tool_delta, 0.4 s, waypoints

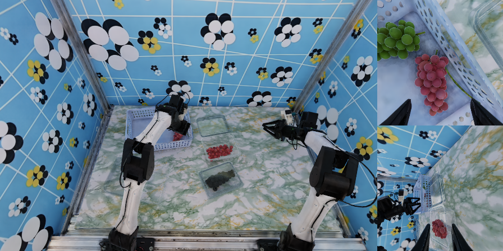R 382 761 590, -74 38 55, 45 89 -1, 29. L -43 818 619, 19 92 35, 91 -2 -42, 72. Camera 900, 0 79 62, 100 -1 0

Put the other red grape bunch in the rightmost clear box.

R500500500500500500501 L493489529508501487501
